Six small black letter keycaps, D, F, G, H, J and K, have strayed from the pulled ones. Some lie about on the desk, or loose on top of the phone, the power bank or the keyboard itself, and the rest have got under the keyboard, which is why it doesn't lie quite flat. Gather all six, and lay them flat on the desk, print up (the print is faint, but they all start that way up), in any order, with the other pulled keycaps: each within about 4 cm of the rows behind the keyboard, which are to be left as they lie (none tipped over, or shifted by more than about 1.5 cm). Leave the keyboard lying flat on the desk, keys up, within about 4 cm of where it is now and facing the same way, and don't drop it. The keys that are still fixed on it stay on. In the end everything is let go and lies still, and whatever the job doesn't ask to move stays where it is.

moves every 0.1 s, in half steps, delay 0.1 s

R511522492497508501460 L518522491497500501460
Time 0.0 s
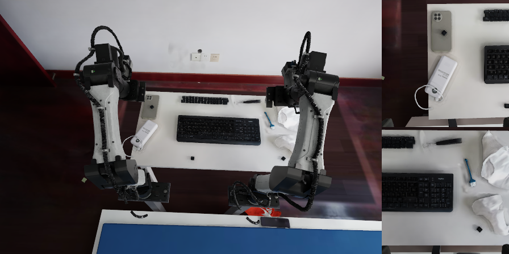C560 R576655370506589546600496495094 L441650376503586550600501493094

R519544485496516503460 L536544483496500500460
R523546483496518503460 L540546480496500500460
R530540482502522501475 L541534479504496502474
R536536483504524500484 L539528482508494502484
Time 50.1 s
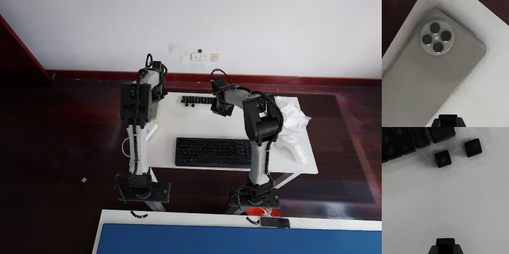C560 R535727407511596525594498466013 L453722425485596523587502549013

R494506533490478502500 L577474500500540500500
R490504531492480503500 L560476502500532500500
R489502537494478503500 L572484502500536500500
R487504541494476503500 L581494500497540501500
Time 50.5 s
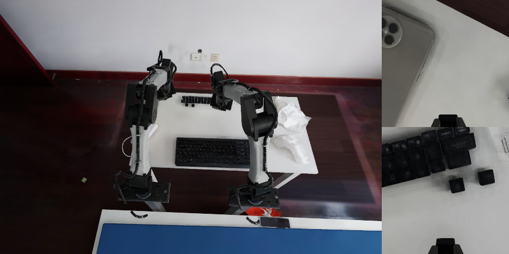C560 R535728412511596524596496472013 L462720427488596526593502536013

R489506535493480505500 L569502498496534503500
R489518533493478505500 L571524499495538502500
R490526528491478504500 L564550495492538503500
R489524526493480505500 L553556494491534504500
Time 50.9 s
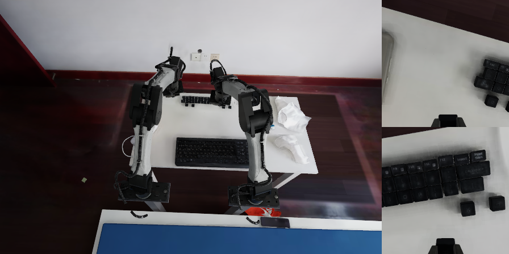C560 R534730419510596525598495480013 L473717428493595530598501518014

R491526518494480506500 L541560495494532503500
R493524505494482506500 L533554502497530501500
R492520507496482507500 L526550507503528499500
R492520507497484505500 L520554506501526498500
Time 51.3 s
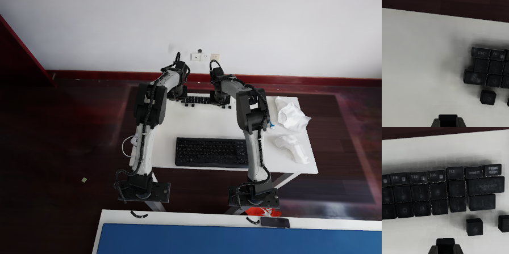C560 R534734421509597523599494487013 L478724427496596527600503504014

R490516511499488506500 L518552500500522500500
R489512512501490507500 L515552497497516501500
R488508514503492508500 L510552494497510501500
R490508515504494509500 L509552491497506501500
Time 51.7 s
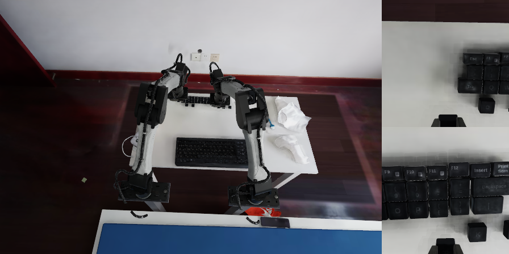C560 R534737420509597521599493492013 L479727429498596528600503495014

R490508515504496509500 L509552491
R491512513504496509500 L509550491
R491514509502496510500 L509546491
R492512507500496509500 L510542489
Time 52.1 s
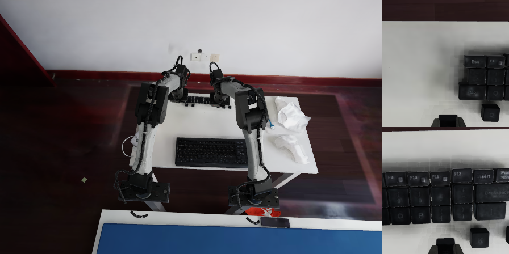C560 R533737422508597522599493492013 L479730429499596528600503495014

R494512503500496509500 L508536489
R494510503501496507500 L508534489
R492508503501496507500 L508534489
R492508503501496507500 L508532489
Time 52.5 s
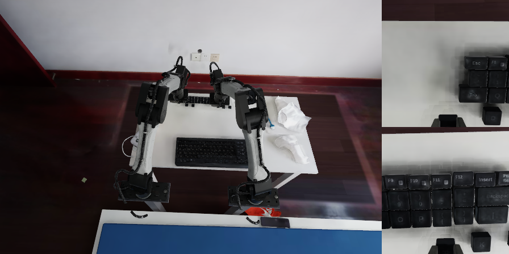C560 R533738422508597523600494492013 L479731429499596528600503495014

R494508499499496506500 L508532489
R497508496 L508530489
R500508496 L506518492
R499506497 L503506499
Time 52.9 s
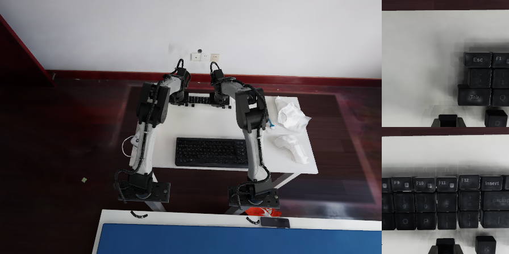C560 R533738423504597523600497494013 L480735427498596527600504493014

L501498503
hold
hold
hold
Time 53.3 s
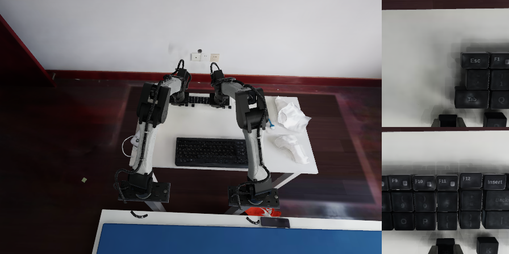C560 R532739422504597523600497494013 L481735427499596527600503493014

R500498500500502500517 L498498499500500500516
R500498500500502500517 L498498499500500500516
R500498500500502500511 L500498500500500500511
hold
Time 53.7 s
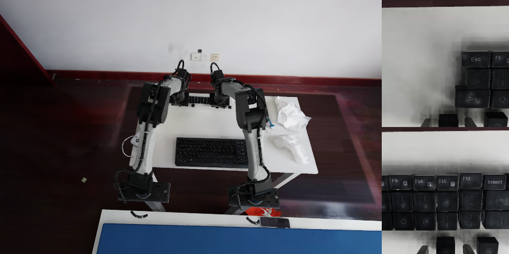C560 R532739422504597523600497494029 L481735427499596527600503493029

L499496502
hold
R500484496 L499482497
R500470491 L499468493
R499450484 L499448484
R499430477 L499428477
R512406461498500508500 L499406463498500490500
R525386448499498515500 L503384456498500483500
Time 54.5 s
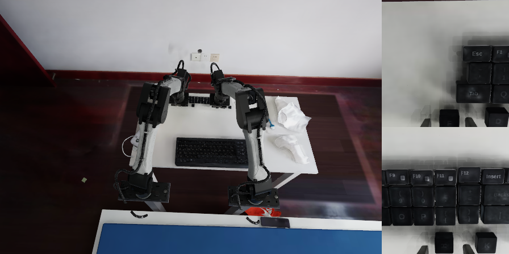C560 R533738421504598521600497494029 L480734426499597526600503493029

R542398434500498521500 L504398441495500479500
R556426428500496522500 L504422428495500479500
R553454429498494521500 L500452419492498480500
R544470433498492521500 L500468419491498479500
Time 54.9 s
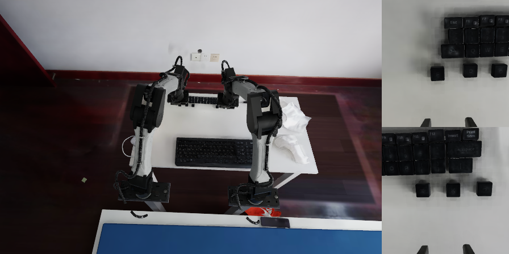C560 R541728410497598518600505491029 L482724417508597524599495491029

R539470439504490522500 L502466428495496479500
R535464446508490523500 L504460441500496478500
R538458450510490523500 L507456447504494475500
R539458453511488522500 L510456451507494474500
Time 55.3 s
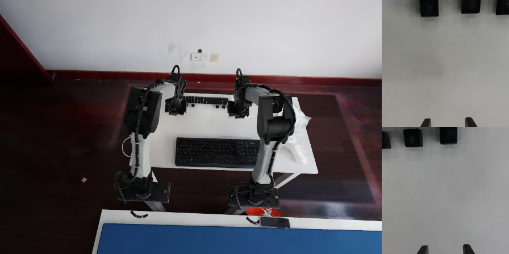C560 R549729397488599512599513490029 L481725402514598515599487490029

R537464452511488522500 L509460453506494476500
R538468445508488523500 L510462451504494475500
R538470441508488523500 L510464451504494475500
R537468443508488523500 L510466451504494475500
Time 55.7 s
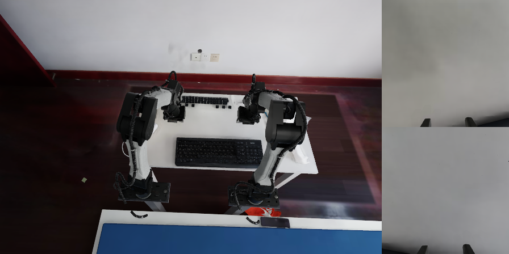C560 R558728388478597511597523490029 L482724392523597512597478491029

R537470438507486522500 L511466449504494475500
R535470433507486522500 L512466447502494474500
R532474426502486522500 L513468450502494474500
R527474424501486523500 L511470454504494475500
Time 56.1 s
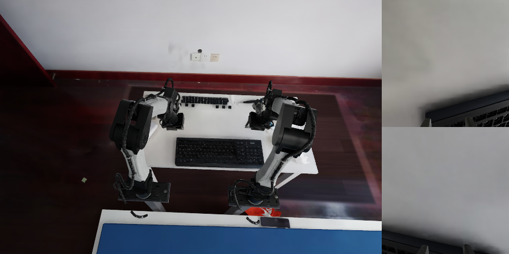C560 R567727380470595512595531491029 L482723380531594509595469493029

R520476432502486522500 L512474461503494477500
R512476439501486519500 L510474469504494480500
R504474446502486517500 L511476479503494481500
R499474454502488517500 L508476484504494484500
